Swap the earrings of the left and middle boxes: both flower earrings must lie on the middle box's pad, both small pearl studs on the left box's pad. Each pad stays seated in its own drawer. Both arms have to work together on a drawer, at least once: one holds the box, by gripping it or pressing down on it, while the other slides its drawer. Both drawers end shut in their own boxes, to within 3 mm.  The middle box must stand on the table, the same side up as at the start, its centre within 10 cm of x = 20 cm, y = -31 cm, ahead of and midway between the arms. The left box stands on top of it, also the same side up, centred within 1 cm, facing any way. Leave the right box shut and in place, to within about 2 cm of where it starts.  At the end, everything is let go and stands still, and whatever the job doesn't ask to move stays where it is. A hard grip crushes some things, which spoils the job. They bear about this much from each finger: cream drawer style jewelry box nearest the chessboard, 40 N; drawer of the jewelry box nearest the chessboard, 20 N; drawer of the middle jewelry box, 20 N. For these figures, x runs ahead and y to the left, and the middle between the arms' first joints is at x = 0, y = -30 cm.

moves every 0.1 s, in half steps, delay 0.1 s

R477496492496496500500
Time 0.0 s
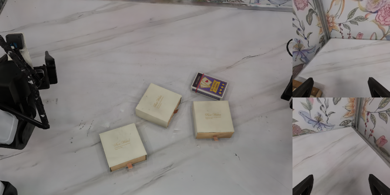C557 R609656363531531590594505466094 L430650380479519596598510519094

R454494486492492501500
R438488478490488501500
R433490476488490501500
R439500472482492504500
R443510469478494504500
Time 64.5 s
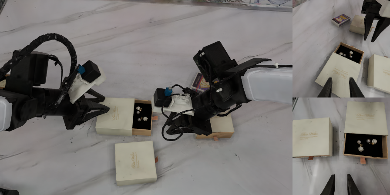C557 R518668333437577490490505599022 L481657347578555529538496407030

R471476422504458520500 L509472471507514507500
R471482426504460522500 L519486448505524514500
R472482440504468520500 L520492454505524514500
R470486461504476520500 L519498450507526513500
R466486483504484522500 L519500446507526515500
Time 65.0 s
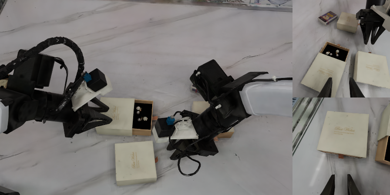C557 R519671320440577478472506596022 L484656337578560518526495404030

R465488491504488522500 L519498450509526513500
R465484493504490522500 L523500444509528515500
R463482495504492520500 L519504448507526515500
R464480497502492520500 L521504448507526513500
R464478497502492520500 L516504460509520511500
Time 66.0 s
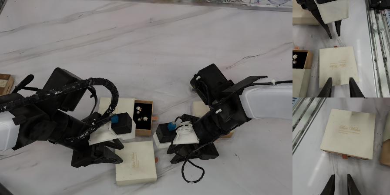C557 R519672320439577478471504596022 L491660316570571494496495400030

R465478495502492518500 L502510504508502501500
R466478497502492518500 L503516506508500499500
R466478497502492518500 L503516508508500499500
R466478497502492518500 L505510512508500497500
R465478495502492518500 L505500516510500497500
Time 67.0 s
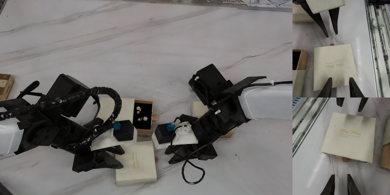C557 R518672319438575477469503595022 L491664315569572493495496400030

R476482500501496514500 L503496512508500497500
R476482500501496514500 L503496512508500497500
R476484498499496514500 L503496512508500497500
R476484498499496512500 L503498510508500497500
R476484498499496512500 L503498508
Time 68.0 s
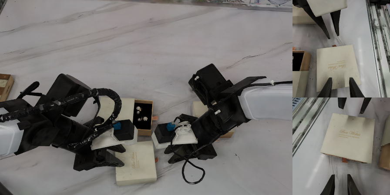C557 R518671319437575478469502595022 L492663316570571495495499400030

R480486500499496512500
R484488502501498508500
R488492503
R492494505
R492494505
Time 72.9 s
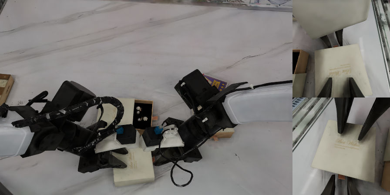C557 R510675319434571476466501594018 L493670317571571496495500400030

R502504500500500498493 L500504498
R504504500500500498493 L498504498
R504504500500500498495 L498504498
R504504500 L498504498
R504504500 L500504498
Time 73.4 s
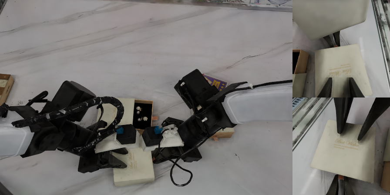C557 R510675319434571476466501594010 L493670317571571496495500400030

R504504500 L500504498
R504504500 L500504498
R504504500 L498504498
R504504500 L498504498
R504504500 L498504498
R502504500 L500504498
R502504498 L500504498
R502504498 L500504498
L498504498
R502502500 L498504498
R502502500 L498504498
R502502500 L498504496
R502504500 L498504498
R502502500 L498504498
R506502499 L498514498
R508504499 L498522498
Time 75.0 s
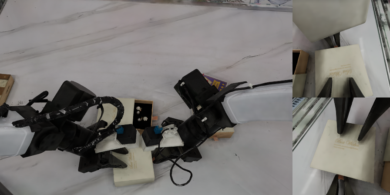C557 R510675319434571475466501594010 L493670318571570496495500400030

R522504502 L496522496
R536504501 L491522495496498504500
R550506501 L487522493495498509500
R556506501 L487524491495498509500
R560506500 L485524491495498511500
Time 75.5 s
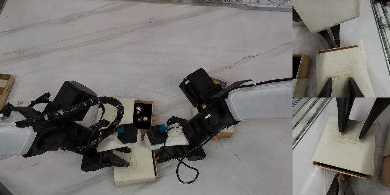C557 R514675320433570474466502594010 L495670318574568496493502400030

R562506500 L485524489493498511500
R564506500 L483524490493496511500
R560506500506500495500 L483524488493496511500
R554506499505500493500 L481524486491496513500
R540504496505500493500 L481524486491496513500
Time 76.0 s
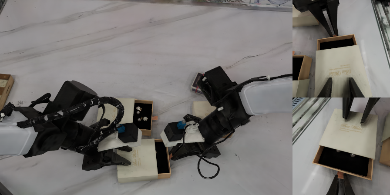C557 R522676322432569474466501594010 L495669319574567498494503400030

R527504493505500493500 L479524486491496513500
R515498491 L479516486491496513500
R509496491 L479510486491498513500
R507492493 L481504488491498511500
R500500500500500500500 L500500500500500500500
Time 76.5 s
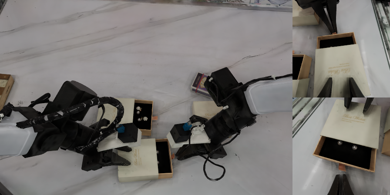C557 R524677322434571475466501594008 L494670319573568497494502400030

L500500500500500500500
hold
hold
hold
hold
R500496500500500500513
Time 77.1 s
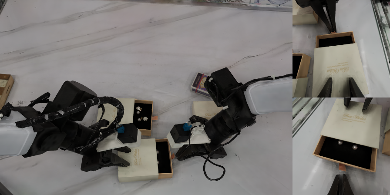C557 R524677322434571475466502594008 L494670318573568497494502400030

R500492500500500500513
R500492500500500500508
R500492502
R494490501502502500500
R490488499504506500500
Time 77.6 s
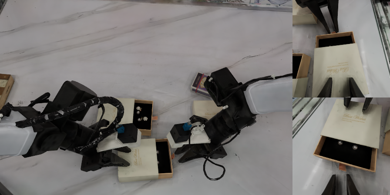C557 R524677322434571475466502594020 L494670318573568497494502400030

R488486499506506499500
R486486497506506501500
R486490497504504502500
R488494497
R488496497
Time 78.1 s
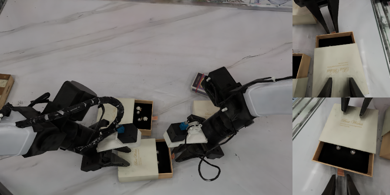C557 R522676322433571477468501595020 L494670318573568497494502400030

R492496497
R496496496
R498496498
R500496498
R500496498
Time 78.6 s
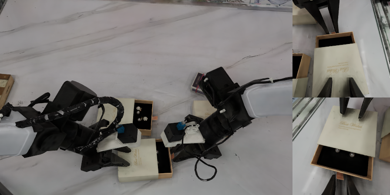C557 R521676322433571477469501595020 L494670318573568497494502400030

R500496498
R500496498
R500496498
R500496496
R500496498
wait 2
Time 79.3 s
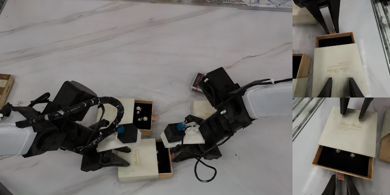C557 R521676322433571478469501595020 L494670318573568497494502400030

hold
R500498500502500500495
R500498500502500500495
R500498498500500500493
R500500498500500500494
R500500498500500500495
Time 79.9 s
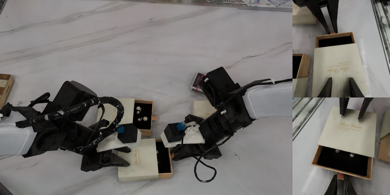C557 R521675322433571478469500595011 L494670318573568497494502400030

hold
hold
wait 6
L498512496
L495522494
R504500500 L495522494
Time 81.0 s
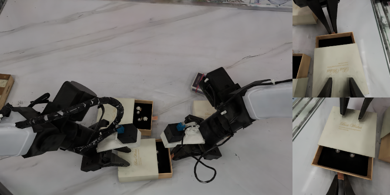C557 R521675322433571479470500595010 L495669318574567497493503400030

R506498499 L493522495
R512498501 L491522495497498506500
R520498500 L490522497495498509500
R524498500 L490522497495498509500
R530498499 L490522497495498509500
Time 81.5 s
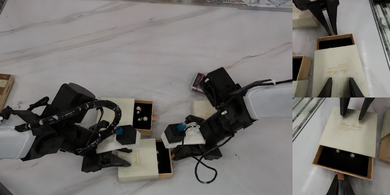C557 R522675321434572479469500595010 L495669318576565498493505400030

R530496501 L489522495495498509500
R530496501 L489522495495498509500
R522496500 L489522495495498509500
R514496499 L489522495495498509500
R508496497 L492516497495498509500
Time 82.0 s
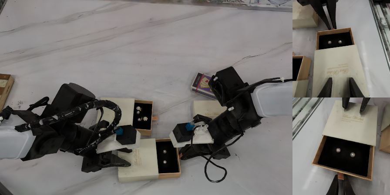C557 R526675322434572479470500595010 L495669318576565498493505400030

R506496499 L492508497495498509500
R506496499 L492504497495498509500
R504496502 L494496501495498509500
R506496499 L494490501497498506500
R506496501 L496488502497498506500
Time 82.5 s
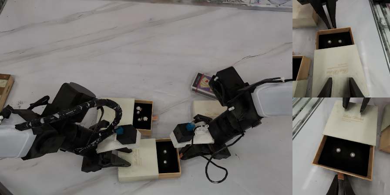C557 R526675322434572479469500595010 L495669318574567497493503400030

R506496501 L498488502
R506496499 L502488504
R504496500 L503488506
R504496500 L505488508
R504496502 L505488508
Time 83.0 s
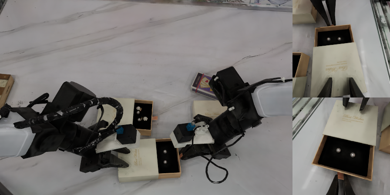C557 R526675322434572479469500595010 L494670318573568497494501400030

R504496502 L505488506
R504496500 L505488508
R504496502 L505488508
R504496502 L505488506
R504496502 L505488506
R504496502 L505488506
R504496502 L505488508
R504496502 L505488506
R502496500 L505488506
R500496500 L505486506
R498496500 L505486508
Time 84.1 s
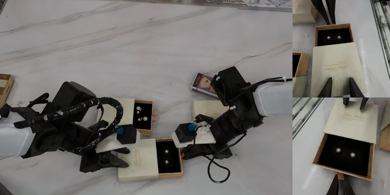C557 R527675322434572479469500595010 L494670318573568497494501400030

R498496500 L505488508
R498496500498500502509 L505486508
R498496500498500502509 L507488505
R498496500498500502506 L507486505
R496496500 L507486507
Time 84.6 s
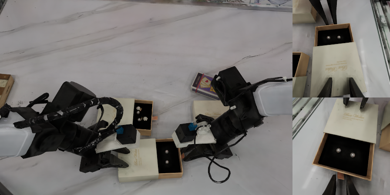C557 R527675322434572479469500595018 L494670318573569496494501400030

R496496500 L505488508
R496496500 L505488508
R498468500 L510476503
R502442502 L514464499
R496422504502502498500 L510444501
R491416507501504494500 L511426505
R488446499500508480500 L509406515505500491500
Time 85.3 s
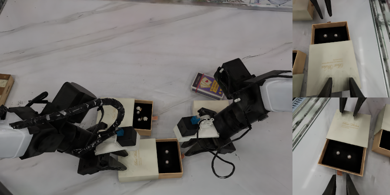C557 R527667323433572481469497595018 L493668316570571496494500400030

R489476495499514464500 L505402516505500491500
R489500495498518454500 L489416515503502492540
R490508503501524450500 L472428519501502492540
R489510513505528449500 L456446522501502492540
R488510517509528449500 L448454521501506490524
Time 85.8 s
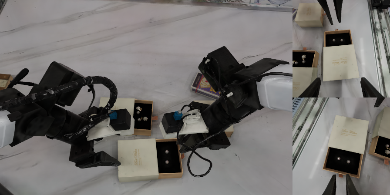C557 R523661321449584484474502596018 L488657320570572499498500400078

R488512519511530447500 L448456519503510488514
R488516521511530445500 L450456519505514487500
R494524521509532445500 L454458518507516485500
R498528518509530447500 L454460520507516485500
R506534518508526459500 L454460520507514485500
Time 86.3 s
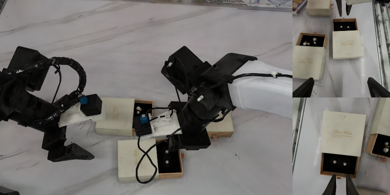C557 R518661322473596494485502599018 L473655326569572499500499400092

R507536515506518473500 L462460518509514485500
R507536513504514484500 L471462515509514485500
R503526512505510489500 L479464512509512485500
R501522510503506492500 L485464513509510485500
R499520510503504494500 L487464515509506487500
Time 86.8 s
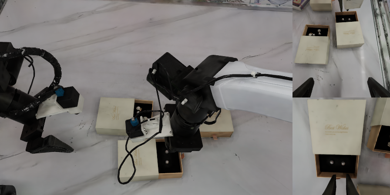C557 R519664323482598497491502600018 L464654328570572496496499400092

R499520508503504494500 L491466515509506487500
R499518508503504494500 L494466517507504487500
R499518508503504494500 L494468517507502487500
R499518508503504494500 L494468519507502487500
R499518508503504494500 L496470516507500487500
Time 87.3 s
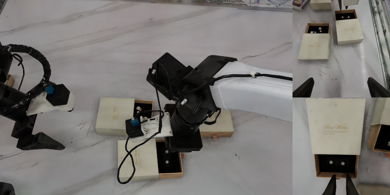C557 R519665323482598497491502600018 L461653329570571495494500400092

R499518508503504494500 L502470516505500487500
R499518508503504494500 L505470514505500489500
R499514506 L507470513505500489500
R496508504 L507470513505498489500
L507472513505498489500
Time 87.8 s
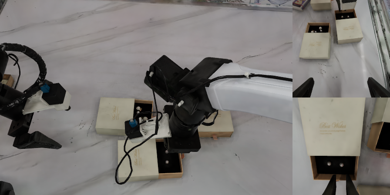C557 R519667324485599498493501600018 L460653330571571495493500400092

L507472515505498489500
L507472515505498489500
L507472515505498489500
L507474515505496489500
L507474515505496489500
L507474515505496489500
L507474515505496489500
L507474515505496489500
R496508498 L507474515505496489500
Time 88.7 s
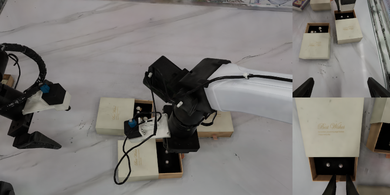C557 R519667324485599498493501600018 L460652330571570495492500400092

R490516499500498500500 L507476513505498489500
R492516499 L507482507503498492500
R496518498 L504490502
R500518500 L504494500
R502514498 L502494500
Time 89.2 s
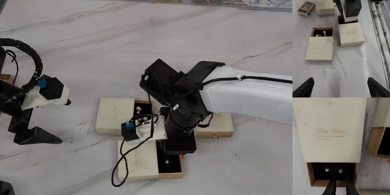C557 R517669324485599498492500600018 L461650331573568497494502400092

R502516498 L502496500
R502518498 L502496500
R502516498 L502496500
R504520498 L502496500
R504520498 L502496500
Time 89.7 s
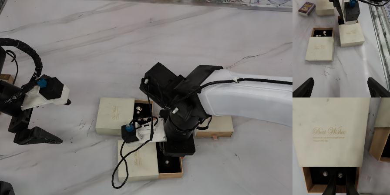C557 R517672324485599499492500600018 L461650331574568497494502400092

R504516498 L502496500
R504512498
R502506498
R502504498
R504504498
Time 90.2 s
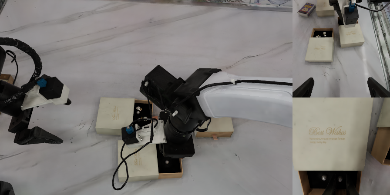C557 R517673324484599499492500600018 L461650331574567497494502400092

R504504498
R504504498
R504504498
R504504498
R504504498
R504504498
R504504498
R504502498
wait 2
R502502500500500500495
R502502500500500500495
R502500500500500500495
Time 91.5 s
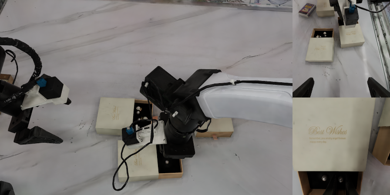C557 R517674324485599498492500600014 L461649331574567497494503400092

R502500500500500500495
R502500500500500500495
R502500500500500500495
R502500500500500500495
R502500500500500500495
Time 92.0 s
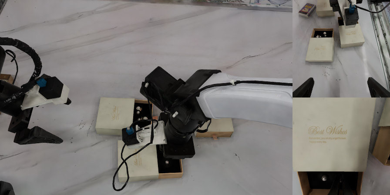C557 R517674324485599499492500600007 L461649331574567497494503400092

R502498500500500500495
R502498500500500500495
R500470500500500500508
R500442500
R499416506
R493394515
